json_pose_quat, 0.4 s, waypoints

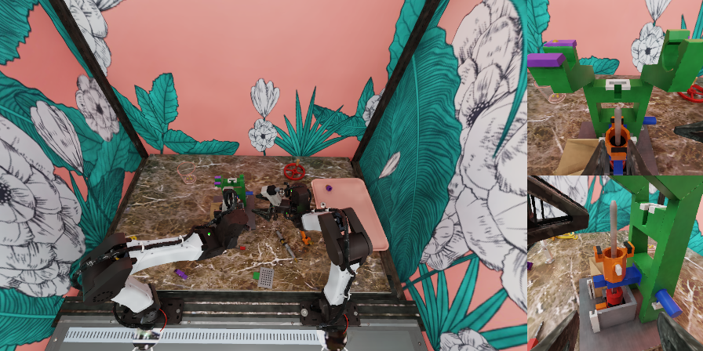R 359 -42 135, 19 97 -16, 98 -20 -1, 69. L 332 52 197, 97 7 -25, 7 -100 0, 22. Camera -122 -60 910, 63 -1 -78, 1 -100 2
{"right": {"position": [0.359, -0.042, 0.135], "rotation": [0.413, -0.591, -0.480, -0.499], "gripper": 0.069}, "left": {"position": [0.332, 0.052, 0.197], "rotation": [0.021, -0.791, -0.029, -0.611], "gripper": 0.022}}

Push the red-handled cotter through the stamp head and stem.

{"right": {"position": [0.357, -0.041, 0.136], "rotation": [0.407, -0.597, -0.485, -0.493], "gripper": 0.029}, "left": {"position": [0.331, 0.058, 0.195], "rotation": [0.022, -0.799, -0.022, -0.601]}}
